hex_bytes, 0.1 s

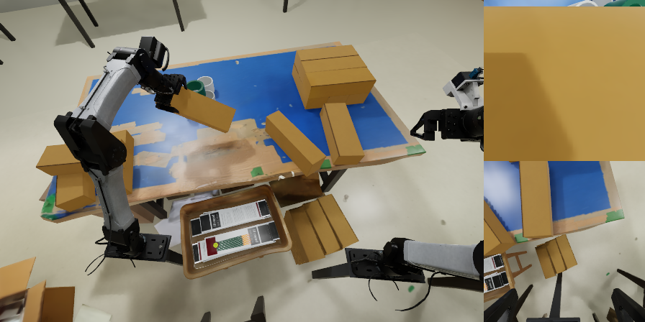R 469 413 326, 4 88 46, 100 -1 -8, 95. L -256 509 594, 23 90 37, 35 -43 83, 89. Camera 720, -4 85 53, 100 5 0

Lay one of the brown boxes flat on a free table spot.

8008008008008008000007D781E87082D79B74131F
